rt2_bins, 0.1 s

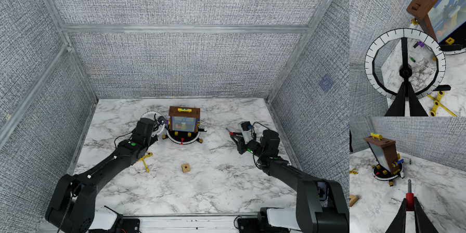R 367 -228 139, 77 53 -37, 56 -83 0, 15. L 386 187 171, 82 2 -57, -42 -65 -63, 8. Camera -119 60 885, 63 0 -78, -1 -100 0

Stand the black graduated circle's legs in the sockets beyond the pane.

0 128 128 128 128 128 128 255 129 112 128 148 112 112 255
